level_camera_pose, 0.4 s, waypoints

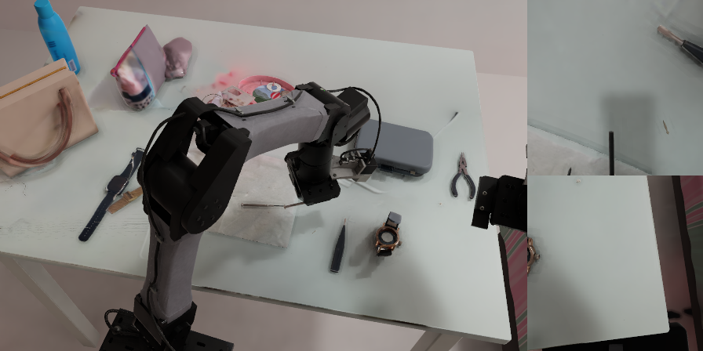R 348 609 355, 12 93 35, 95 -1 -31, 91. L 82 777 501, 1 100 2, 27 1 -96, 4. Camera 843, 0 81 58, 100 1 0
R587652339512593535595499469091 L520694375501600502527501404004

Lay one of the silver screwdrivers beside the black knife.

R587652339512593535595499469092 L530698373501600500585500448000
